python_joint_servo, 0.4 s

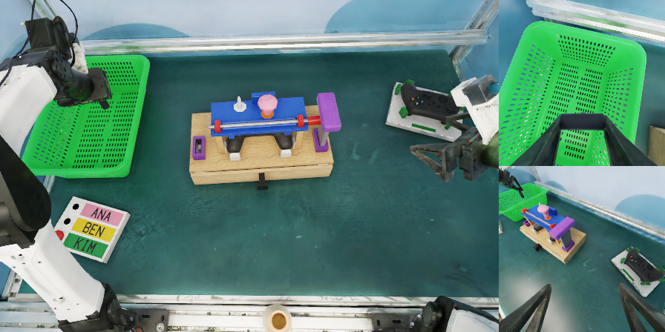R joints -20 67 61 -47 -44 -43, 306 -292 241, 64 51 -58, 62 -79 0, 91. L joints 11 114 96 -38 -3 -3, 503 415 146, 54 16 -82, 26 -96 -1, 54. Camera 2 6 708, 47 5 -88, 2 -100 -5
right.servo_j([-0.353, 1.176, 1.064, -0.824, -0.773, -0.754])
right.gripper.move(0.091)
left.servo_j([0.193, 1.990, 1.677, -0.661, -0.049, -0.047])
left.gripper.move(0.054)

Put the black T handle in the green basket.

left.servo_j([0.253, 2.071, 1.628, -0.524, -0.002, 0.002])
left.gripper.move(0.049)
